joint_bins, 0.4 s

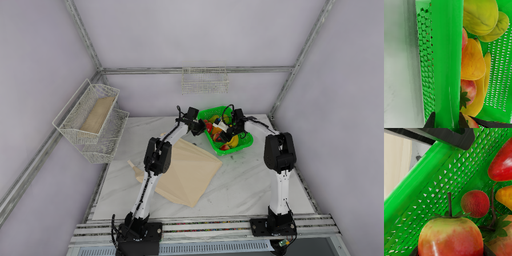R joints 12 126 100 -42 -31 -38, 476 -116 81, 20 58 -79, 84 -51 -15, 50. L joints -26 141 124 -32 22 -56, 535 -31 96, 38 -60 -71, 21 -69 69, 18. Camera -123 75 860, 66 -2 -75, -3 -100 0

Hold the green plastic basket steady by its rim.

127 125 146 106 128 127 125 128 128 128 128 128 128 37
